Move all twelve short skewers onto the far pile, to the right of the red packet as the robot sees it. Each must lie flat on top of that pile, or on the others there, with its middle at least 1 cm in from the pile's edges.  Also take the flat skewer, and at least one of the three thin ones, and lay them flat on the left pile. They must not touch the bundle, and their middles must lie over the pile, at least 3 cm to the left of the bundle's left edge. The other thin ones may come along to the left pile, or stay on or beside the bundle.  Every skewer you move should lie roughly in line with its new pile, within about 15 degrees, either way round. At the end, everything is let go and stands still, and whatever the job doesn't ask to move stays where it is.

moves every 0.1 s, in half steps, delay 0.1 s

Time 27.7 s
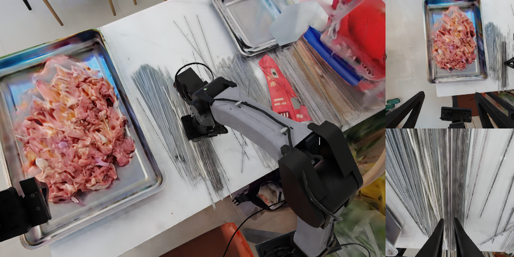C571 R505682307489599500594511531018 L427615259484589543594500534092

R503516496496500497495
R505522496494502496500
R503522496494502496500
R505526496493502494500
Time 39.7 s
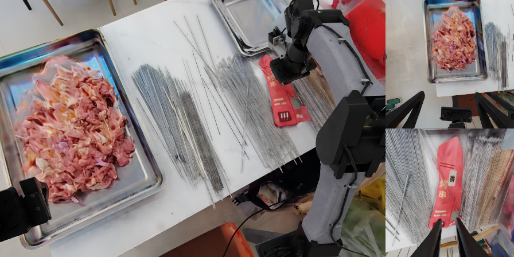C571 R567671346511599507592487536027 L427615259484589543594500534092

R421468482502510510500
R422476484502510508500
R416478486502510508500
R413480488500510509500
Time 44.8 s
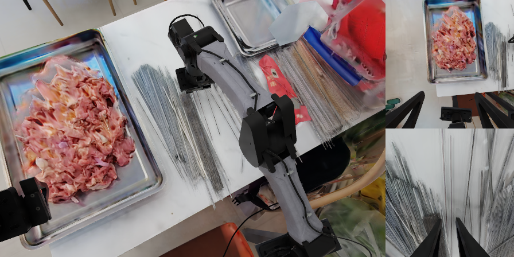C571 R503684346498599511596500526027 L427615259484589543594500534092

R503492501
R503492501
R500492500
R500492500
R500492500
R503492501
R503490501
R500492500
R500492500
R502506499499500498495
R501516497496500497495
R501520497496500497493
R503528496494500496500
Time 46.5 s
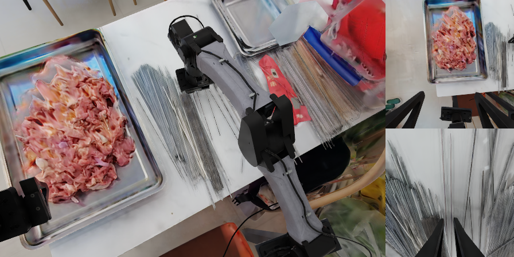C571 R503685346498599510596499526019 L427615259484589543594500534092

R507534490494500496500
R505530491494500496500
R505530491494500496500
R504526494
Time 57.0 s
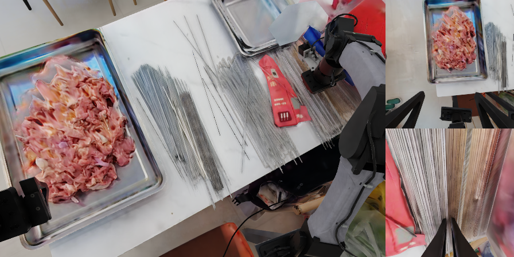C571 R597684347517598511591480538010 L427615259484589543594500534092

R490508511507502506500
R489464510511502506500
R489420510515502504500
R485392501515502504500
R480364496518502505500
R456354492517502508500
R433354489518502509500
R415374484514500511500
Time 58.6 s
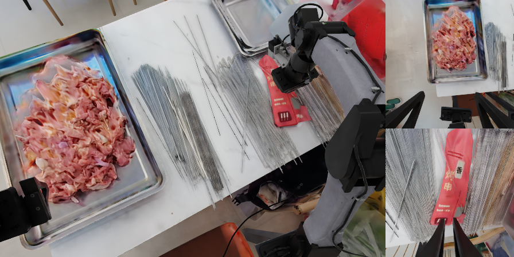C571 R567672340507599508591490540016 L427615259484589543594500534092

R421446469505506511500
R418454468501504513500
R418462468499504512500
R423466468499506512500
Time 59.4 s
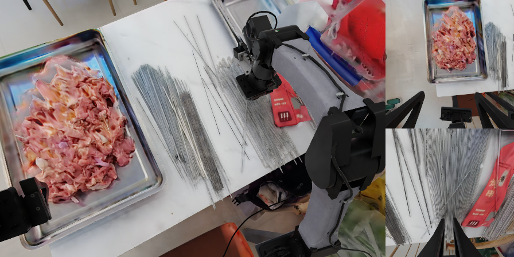C571 R542672334501600504591497542016 L427615259484589543594500534092

R414492492501506511500
R434488496502506510500
R445502501504506509500
R460510508506506508500
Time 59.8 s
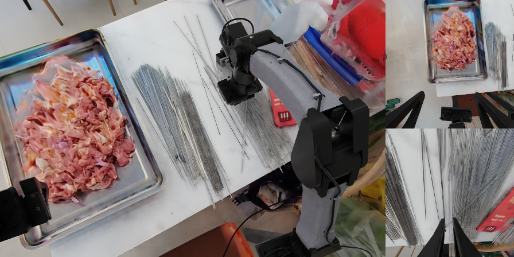C571 R531675331499600501591500542016 L427615259484589543594500534092

R466514512508506507500
R472522511505504506500
R477522508505502506500
R483516510505502506500
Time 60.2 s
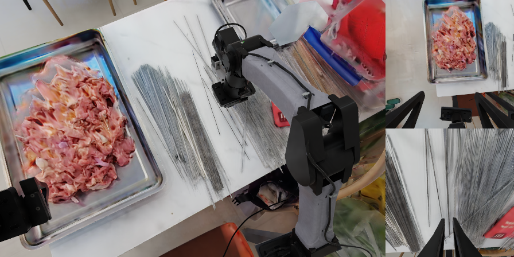C571 R528680332499600501592501540016 L427615259484589543594500534092

R485512511507502506500
R484506512507502506500
R485502511507502506500
R494490511506500504500
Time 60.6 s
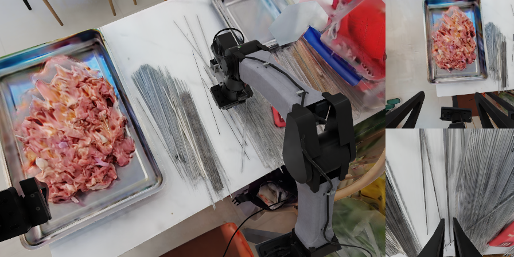C571 R527684332499600501592501540016 L427615259484589543594500534092

R502480510507498501500
R504478509507498501500
R502478508
R499478507
R499478507
R499478507
R499478507
R499478507
R499478507
R499480507
R499478507
R499478507
R498478505
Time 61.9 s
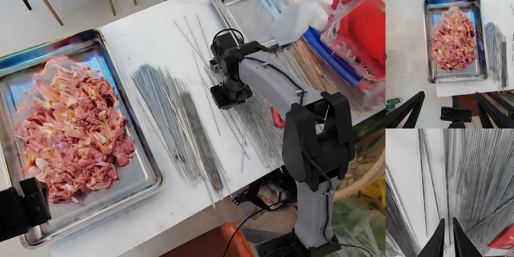C571 R527685332499600502592501540016 L427615259484589543594500534092

R498478505
R499492503503500501496
R500504500499500498500
R502510499497500499500
R503518496495500498500
R504512498
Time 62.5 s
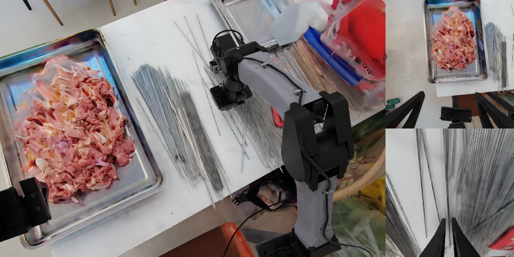C571 R527686332499600500592501540013 L427615259484589543594500534092

R501508497
R501508497497500499500
R500514496
R502518495495500498500
R502522495495500498500
R504522494495500498500
R502522495495500498500
R502522495495500498500
R502522495495500498500
R502522495495500498500
R502522495495500498500
R502522495
R502522495495500498500
R502522495
R502522495
R502522495
R502522495495500498500
R502522495
R502522495495500498495
R502522495495500498495
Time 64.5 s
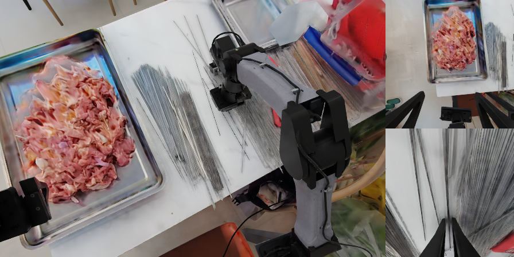C571 R528688332500600499592500540011 L427615259484589543594500534092

R501522493495500498495
R501520493495500498495
R498520492494500501500
R498520492494500501500
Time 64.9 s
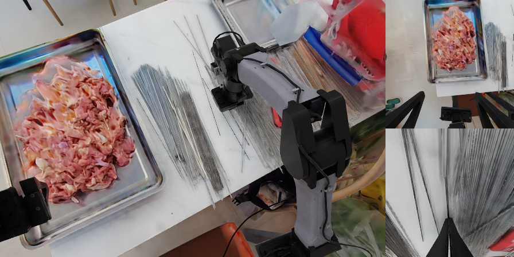C571 R529688332501600500592499539002 L427615259484589543594500534092

R498522492494500501500
R498520492494500501500
R491500500496500502506
R485480509502500504500
R481486511499502503500
R478492510
R477498507496502502500
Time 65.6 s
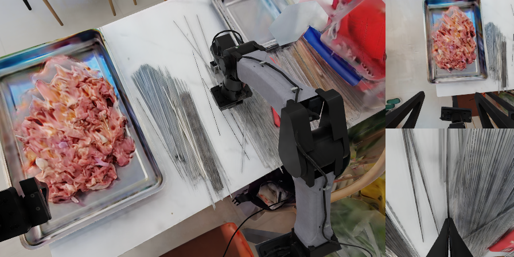C571 R528688334501600500592499539002 L427615259484589543594500534092

R480500500
R478500501
R478500501
R477500502
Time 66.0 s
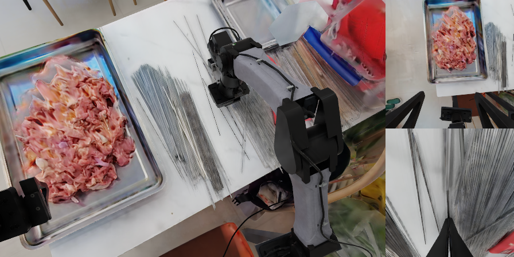C571 R526688336501600500592499539002 L427615259484589543594500534092

R481500498
R486500493
R489500490
R489500490
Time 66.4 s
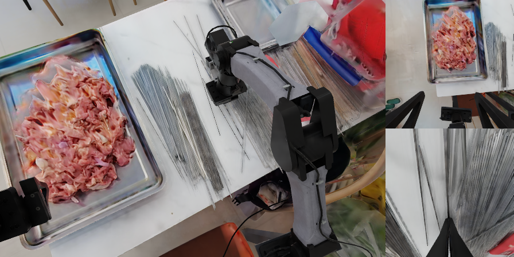C571 R525688337501600500592499539002 L427615259484589543594500534092

R489500490
R490500489
R489500490
R489500490
R489500490
R490500489
R490500489
R490500489
R491500491
R487466495502500499500
R483434501508502498500
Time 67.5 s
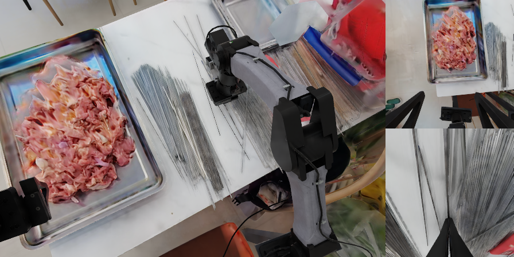C571 R525688337501600500592499539002 L427615259484589543594500534092

R478410495509502500500
R476390491509502500500
R471384472509504500500
R464376455507504501500
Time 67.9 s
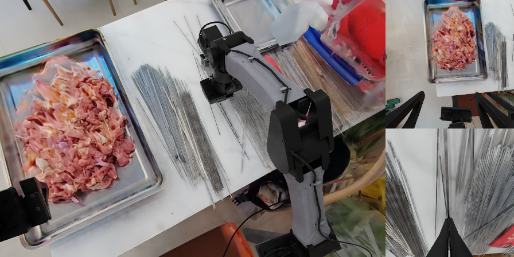C571 R520682336501600501592499539002 L427615259484589543594500534092

R455396437506504499500
R449408433507502501500
R457422441508504503500
R456436443508506503500
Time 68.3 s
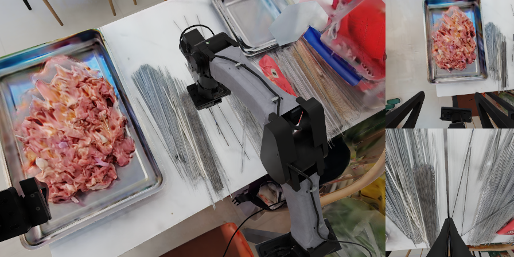C571 R511676328502600499591499541002 L427615259484589543594500534092

R452446445507506506500
R453446451508506507500
R448448449508506507500
R441446450509506509500
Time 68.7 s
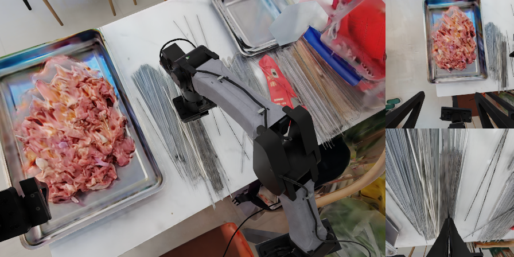C571 R502677319504600497591498541002 L427615259484589543594500534092

R450446459510506511500
R451464461506506508500
R450482464503506507500
R453490471503506507500
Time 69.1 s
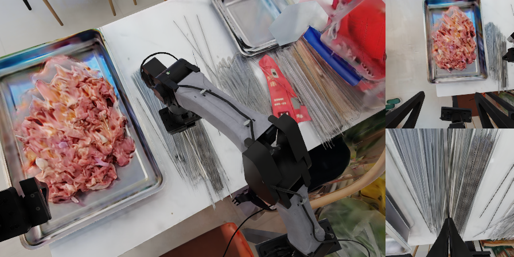C571 R494678311504600497591497541002 L427615259484589543594500534092

R456504477503506507500
R461518483503506507500
R472520491503506505500
R479520499503504505500
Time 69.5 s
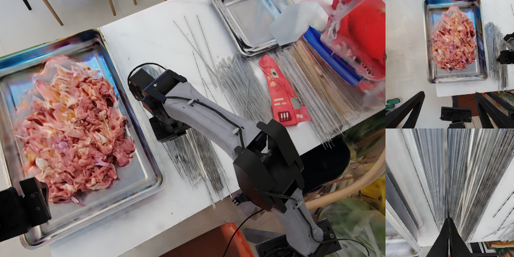C571 R489680306503600497591498540002 L427615259484589543594500534092

R483516506503504505500
R486514507505504506500
R487510506505502506500
R489510505503502505500
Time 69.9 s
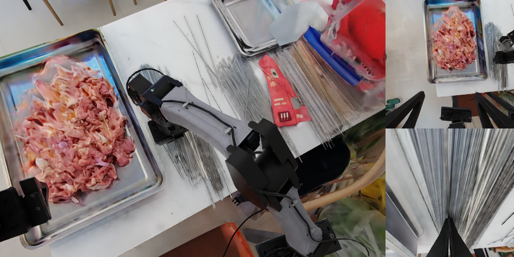C571 R487684306503600497592498540002 L427615259484589543594500534092

R491514504
R496506506
R499500507502500504500
R499500507
R499502507
R498502505
R498502505
R498502505
R498502505
R498502505
R498502505
R498502505
R498502505
R497502504
R498502505
R498502505
R498502505502500504514
R498502505502500504507
R498502505
R502502508
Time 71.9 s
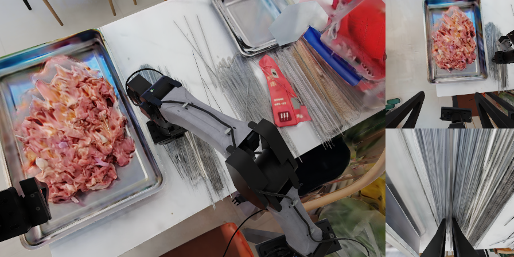C571 R486684306502600496592500540010 L427615259484589543594500534092

R501502506
R501502506
R501502506
R501460506507500506500
R503418505509500509500
R519396513511498508500
R536372521512496507500
R554376541517496508540
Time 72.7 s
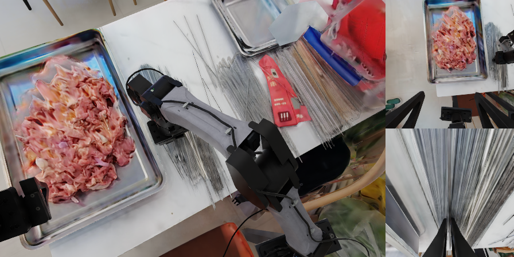C571 R487683306502600496592499540008 L427615259484589543594500534092

R567388559519496509540
R568412561520494506522
R575436560519492502500
R574448558518490500500
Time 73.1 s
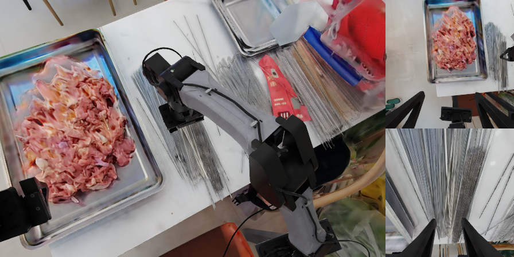C571 R496675314499600500592501539048 L427615259484589543594500534092

R560448558520490504500
R558442568523492507500
R558440572526490508500
R550440565526492508500
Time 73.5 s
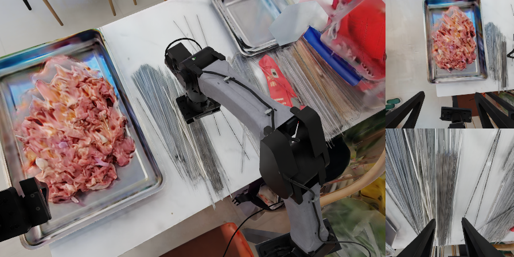C571 R506677321501600500591499541049 L427615259484589543594500534092

R551456562522492505500
R550472560519490502500
R540474552516490501500
R538486553514492502500
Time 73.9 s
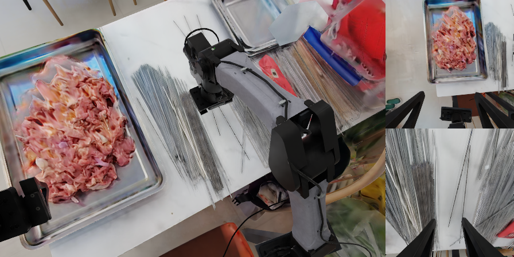C571 R514678329500600503590499543049 L427615259484589543594500534092

R535498550512494501500
R527502543509494500500
R519510535509496500500
R509510529509496500500
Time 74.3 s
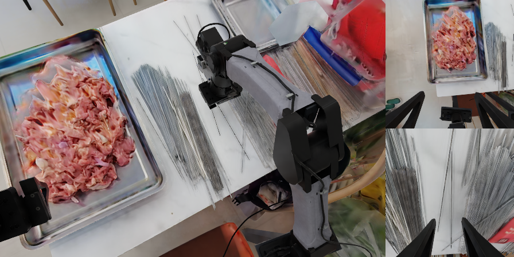C571 R520680333500600504590499544049 L427615259484589543594500534092

R503504525510496502500
R503506521509498500500
R504506518507498501500
R504502518507498501500
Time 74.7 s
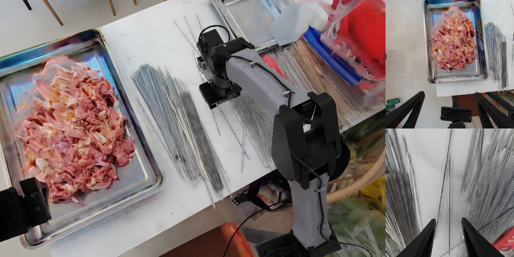C571 R520684335499600505589498545049 L427615259484589543594500534092

R499490512505500502500
R494478505506502504500
R494476505505502502500
R494476507506502504500
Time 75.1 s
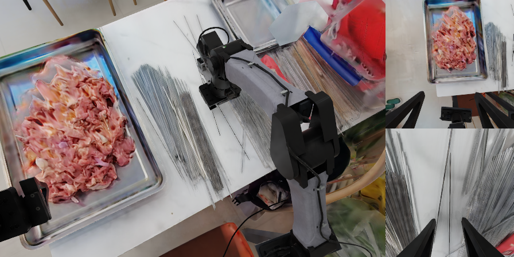C571 R520685335499600505589498545049 L427615259484589543594500534092

R498476510506502504500
R498476510506502504500
R498476510506502504500
R498476510506502504500
R498476510506502504500
R498476510506502504500
R498476510506502504500
R495476509506502504500
R495478509505502502500
R495478509505502502500
R497478508505502502500
R498490505503500501505
R501502502500500500505
R502510499497500499500
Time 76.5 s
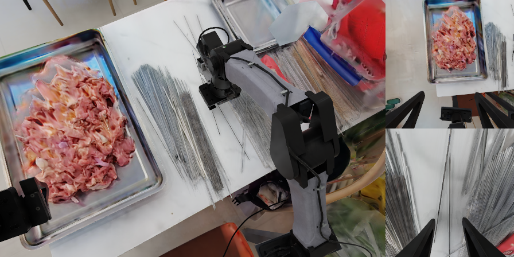C571 R520685335499600505589498545052 L427615259484589543594500534092

R503516496
R502518495495500498500
R501524493494500496500
R503530492492500497500
R504528494494500496500
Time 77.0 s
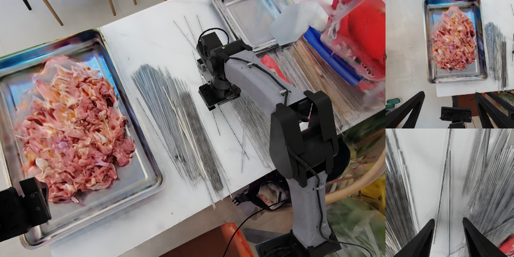C571 R520686335500600504589498545053 L427615259484589543594500534092

R504524494495500498500
R501524493494500496500
R504524494494500496500
R504524494495500498500
R504524494495500498500
R504524494495500498500
R502524495495500498500
R502524495495500498500
R501524493494500496500
R501524493495500498500
R504524494495500498500
R504524494494500496500
R502524495495500498500
R502524495495500498500
R504524494494500496500
R502524495495500498495
R504524494495500498495
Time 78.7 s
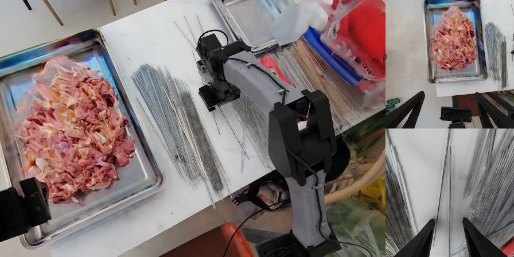C571 R520688335500600503589499545053 L427615259484589543594500534092

R504524494494500496492
R504524494494500496492
R504522494494500496492
R504524494494500496492
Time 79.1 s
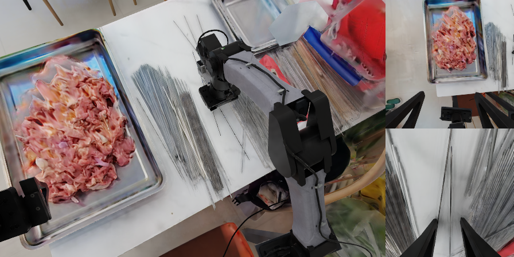C571 R520688335500600502589499545042 L427615259484589543594500534092

R504524494494500496492
R504524494494500496492
R504522494494500496492
R504522494494500496492
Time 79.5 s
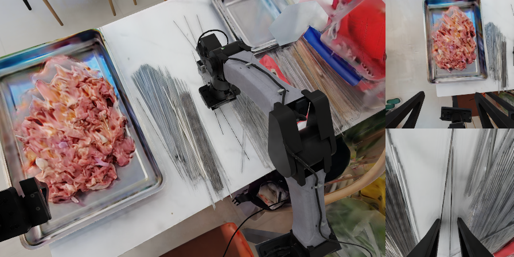C571 R520688335500600502589499545031 L427615259484589543594500534092

R504522494495500498492
R506522493495500498492
R503522492495500498492
R503522492495500498492
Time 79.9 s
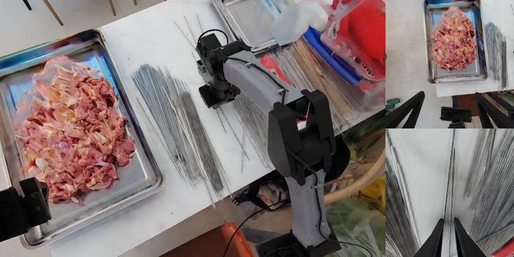C571 R520688335500600503589498545020 L427615259484589543594500534092

R502522490495500498492
R502522490495500498493
R500522491493500499494
R502522490493500499495
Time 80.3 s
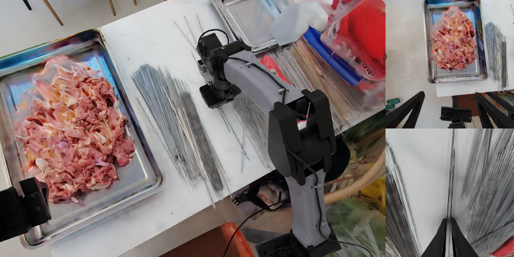C571 R521688335501600503589498545008 L427615259484589543594500534092

R499522489493500499495
R497522488493498499500
R497522488493498499500
R497522488494498501500
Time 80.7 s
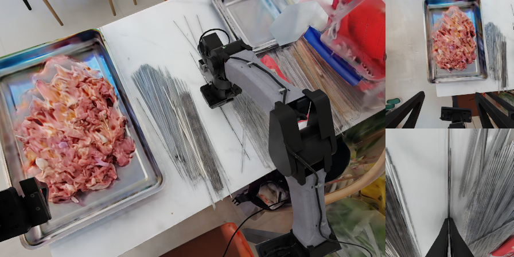C571 R521688336502600503590497544003 L427615259484589543594500534092

R497522488494498501500
R497522488493498499506
R497524488493498499500
R497522488494498501500
R497522488493498499500
R497522488493498499500
R497522488494498501500
R497522488494498501500
R497522488493498499500
R497522488493498499500
R497522488494498501500
R497522488494498501500
R497522488493498499500
R497522488494498501500
R495510503498500501500
R492498517504500503500
R491500518
R491502518501500502500
R488502517
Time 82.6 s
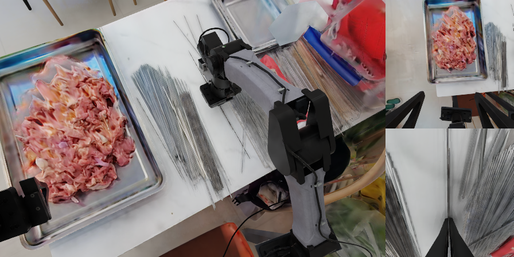C571 R521687337501600504590497544003 L427615259484589543594500534092

R488502517
R493502510
R495502503
hold
